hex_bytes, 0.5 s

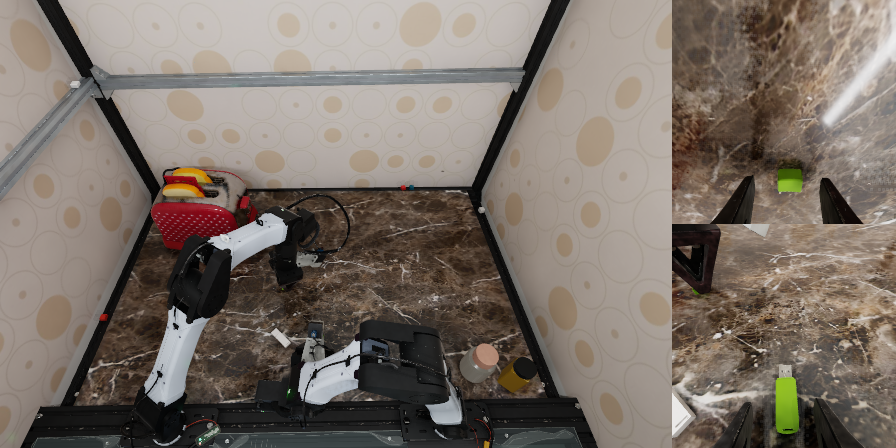R -45 837 315, 7 53 85, 100 0 -9, 45. L -145 843 502, -12 99 -6, 44 0 -90, 45. Camera 867, 0 76 65, 100 0 0

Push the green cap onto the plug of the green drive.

7D97F881D80080080082780E7FB822803807805841
